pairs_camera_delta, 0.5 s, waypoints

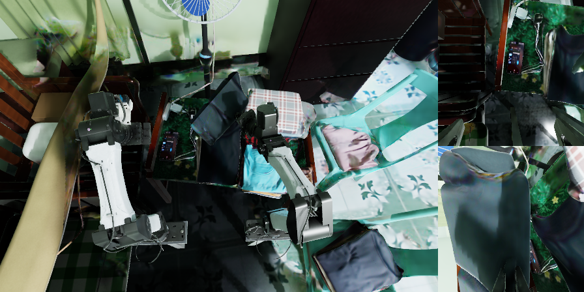R 77 -118 905, -47 -47 75, 41 63 66, 10. L -282 -37 769, -1 -2 100, 100 -4 0, 95. Camera 1573, 1 -46 -89

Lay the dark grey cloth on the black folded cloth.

R: position x=-92 y=+88 z=+69 rotation rx=+3.4 ry=-12.5 rz=-29.8 grip=-10
